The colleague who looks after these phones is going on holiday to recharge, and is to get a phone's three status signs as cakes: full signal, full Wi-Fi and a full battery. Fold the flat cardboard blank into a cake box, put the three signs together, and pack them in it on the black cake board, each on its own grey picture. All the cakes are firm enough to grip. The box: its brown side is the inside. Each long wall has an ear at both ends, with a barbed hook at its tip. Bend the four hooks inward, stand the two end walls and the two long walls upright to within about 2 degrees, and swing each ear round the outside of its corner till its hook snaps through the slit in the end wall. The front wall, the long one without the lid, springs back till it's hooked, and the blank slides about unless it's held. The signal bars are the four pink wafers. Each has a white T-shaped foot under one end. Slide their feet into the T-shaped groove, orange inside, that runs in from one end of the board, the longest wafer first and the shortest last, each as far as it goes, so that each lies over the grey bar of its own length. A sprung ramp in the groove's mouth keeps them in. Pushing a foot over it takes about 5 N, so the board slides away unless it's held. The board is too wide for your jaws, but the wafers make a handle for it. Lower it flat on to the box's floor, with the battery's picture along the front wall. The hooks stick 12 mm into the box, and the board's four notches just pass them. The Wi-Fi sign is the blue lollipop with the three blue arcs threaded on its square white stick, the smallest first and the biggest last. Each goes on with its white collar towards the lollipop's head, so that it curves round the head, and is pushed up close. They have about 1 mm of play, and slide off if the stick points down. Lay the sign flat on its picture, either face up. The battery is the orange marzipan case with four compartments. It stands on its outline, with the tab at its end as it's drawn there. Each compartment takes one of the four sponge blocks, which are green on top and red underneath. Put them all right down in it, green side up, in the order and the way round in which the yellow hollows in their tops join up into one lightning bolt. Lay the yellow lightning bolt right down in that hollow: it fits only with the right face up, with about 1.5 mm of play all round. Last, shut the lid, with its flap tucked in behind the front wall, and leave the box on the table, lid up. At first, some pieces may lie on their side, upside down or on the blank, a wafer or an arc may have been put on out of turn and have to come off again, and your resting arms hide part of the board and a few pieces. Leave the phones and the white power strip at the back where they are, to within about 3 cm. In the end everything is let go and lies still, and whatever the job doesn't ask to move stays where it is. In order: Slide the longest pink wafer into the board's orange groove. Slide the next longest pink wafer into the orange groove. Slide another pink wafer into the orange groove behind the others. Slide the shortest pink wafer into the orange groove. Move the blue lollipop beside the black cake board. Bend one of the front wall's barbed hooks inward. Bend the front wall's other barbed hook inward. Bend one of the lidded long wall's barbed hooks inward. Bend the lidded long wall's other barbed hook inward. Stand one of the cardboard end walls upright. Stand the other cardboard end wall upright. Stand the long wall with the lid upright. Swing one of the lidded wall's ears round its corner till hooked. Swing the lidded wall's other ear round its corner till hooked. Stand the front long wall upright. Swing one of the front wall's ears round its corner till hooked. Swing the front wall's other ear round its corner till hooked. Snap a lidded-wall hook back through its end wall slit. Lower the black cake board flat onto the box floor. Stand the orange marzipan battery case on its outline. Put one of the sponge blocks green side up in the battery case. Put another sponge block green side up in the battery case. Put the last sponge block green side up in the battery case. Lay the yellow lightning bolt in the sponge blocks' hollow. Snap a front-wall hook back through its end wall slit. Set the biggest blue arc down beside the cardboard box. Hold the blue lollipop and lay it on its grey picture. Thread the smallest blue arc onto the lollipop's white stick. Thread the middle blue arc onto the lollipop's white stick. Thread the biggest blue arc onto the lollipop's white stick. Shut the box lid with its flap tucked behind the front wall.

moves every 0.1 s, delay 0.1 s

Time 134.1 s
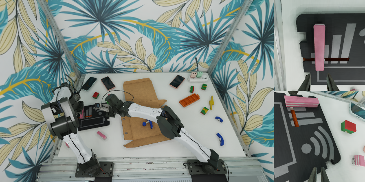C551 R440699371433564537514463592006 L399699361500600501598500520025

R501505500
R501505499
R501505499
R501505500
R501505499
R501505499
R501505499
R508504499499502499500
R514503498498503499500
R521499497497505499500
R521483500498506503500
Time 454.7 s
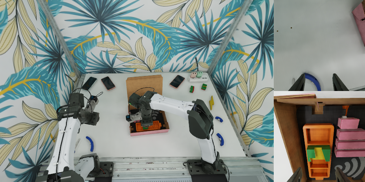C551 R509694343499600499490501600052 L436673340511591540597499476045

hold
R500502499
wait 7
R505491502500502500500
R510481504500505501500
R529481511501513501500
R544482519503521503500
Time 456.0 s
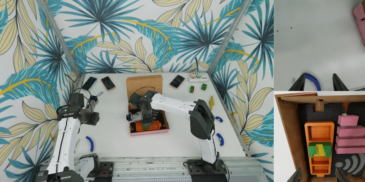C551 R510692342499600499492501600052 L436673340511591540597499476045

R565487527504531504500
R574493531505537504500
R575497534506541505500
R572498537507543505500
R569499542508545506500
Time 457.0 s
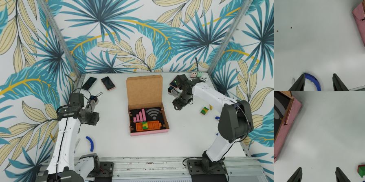C551 R564687368496599513580495560052 L436673340511591540597499476045

R554509570507541504500
R553509570507539504500
R549509565507536504500
R547509559506533503500
R542509551505529503500
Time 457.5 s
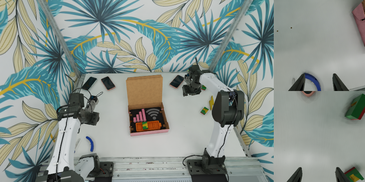C551 R588690396501598522600498507052 L436673340511591540597499476045

R539509546503526502500
R536510537502523502500
R534511532501521502500
R528521521499516501500
R522530515499512501500
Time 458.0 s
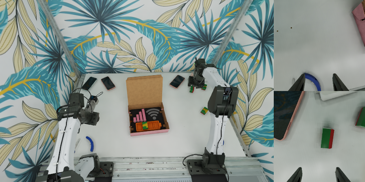C551 R600692414505596527598501479052 L436673340511591540597499476045

R514528506498508500500
R509520505499505499500
R507512505500503499500
R507511505
R507511504
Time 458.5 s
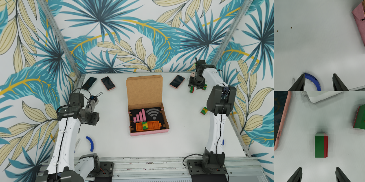C551 R603697416506596526595502470052 L436673340511591540597499476045

R507511505
R506509504
R506506503
R504501502
R502496502
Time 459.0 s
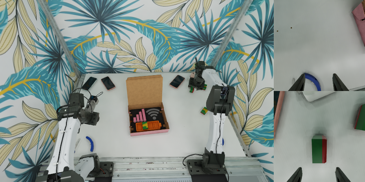C551 R605700417507597524595501469052 L436673340511591540597499476045

R500496502
R499497501
R499496501
R499496501
R499497501
hold
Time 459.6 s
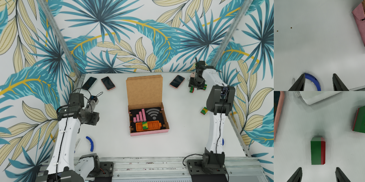C551 R605700417507596526595501468052 L436673340511591540597499476045

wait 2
R499508500
R498515501
R499521501
R499526500
R500527499
R500526499
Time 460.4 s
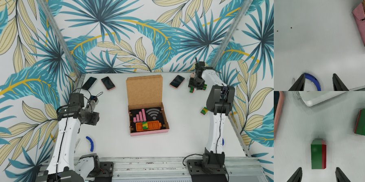C551 R605702418507596527595502468052 L436673340511591540597499476045

R500522498
R500519497
R499515497
R499515496
R499515495497501500500
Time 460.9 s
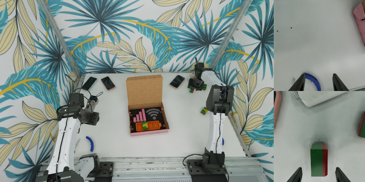C551 R605704419507596528595502468052 L436673340511591540597499476045

R499515495497501500500
R500513495497501500500
R500508497
R500503499
hold
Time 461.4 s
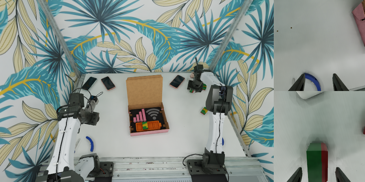C551 R605708418508596525594501467052 L436673340511591540597499476045

hold
hold
R500499500500500500483
R500499500500499500483
R500499500500499500492
hold
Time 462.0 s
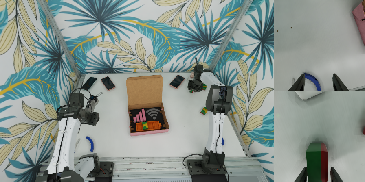C551 R606708418508596525594501467036 L436673340511591540597499476045

hold
hold
R500499500500500500482
R500499500500500500482
R500499500500500500491
R500499500500500500493
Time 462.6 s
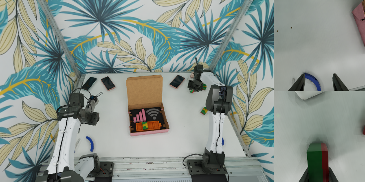C551 R606708418508596525594501467026 L436673340511591540597499476045

R500499500500500500493
R500499500500500500493
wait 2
R500485500
R500471500
R498459499
R496454499
R487465489500497503490
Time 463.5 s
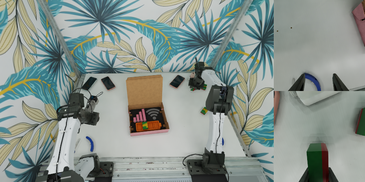C551 R606702419508596525594501467026 L436673340511591540597499476045

R479472483501494506490
R468476475502491509490
R460473475504488510490
R453468477508486512490
R449467479510485514490
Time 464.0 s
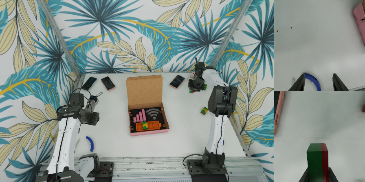C551 R598697408500598520596505473026 L436673340511591540597499476045

R444468474510484516490
R440469471510483517490
R434469466510482519490
R430468464510481521490
R429467462510480522490
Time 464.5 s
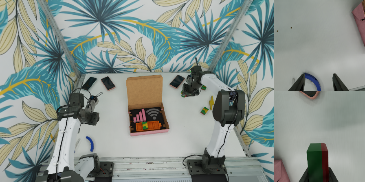C551 R578691393479595522597523492026 L436673340511591540597499476045

R428467461510480522490
R428468460510480523490 L526497500510510496505
R428469458509480523490 L553493500520520492505
R428468458509480524490 L576488500529529488508
R429468457508481524490 L584482503534532485506
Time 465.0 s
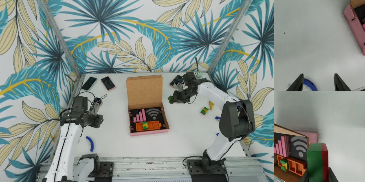C551 R553684374454587518588544516026 L444674339519586547593499464050

R429467457507481525490 L584479508535531484508
R429466456507482525490 L584477511536530483506
R429466456506482525490 L584473512537530482508
R430465455506482525490 L584469512539529481506
R438466461506484524490 L575464512537526481500
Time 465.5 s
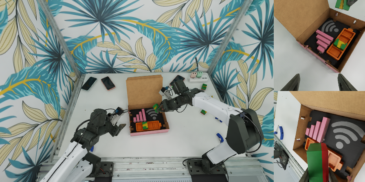C551 R527678355432573507569561539026 L478674337557559557567507426063

R447468467505487522490 L567462512534523482500
R466472482504492517490 L543462512527514486500
R480476493504496513490 L525465509520508489500
R490479499503498510490 L512469505515504491500
R494482498503498508490 L508477502511503494500
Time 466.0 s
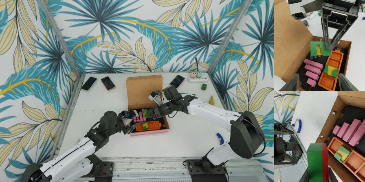C551 R512673345422562499554569548026 L496670340575537555551520416064

R495484498502498507490 L506484500507503496500
R496484498503498507490 L505489499505502497500
R496486498502499506504 L504492499504502498500
R498490498502499504490 L502495499503501499500
R498496499501499502493
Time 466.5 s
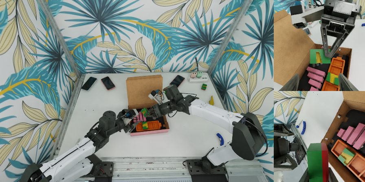C551 R511670344418557499550571550026 L498665340578529555550524417064

R500500500500500500493
R500502500499500499493
R501503500 L500502500
R501503500
R501502500
R500502500
R500502500
R500502500 L499502501
hold
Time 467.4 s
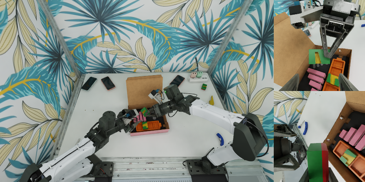C551 R511669344417556499548572550026 L498664340578528555550525417064

hold
hold
hold
hold
hold
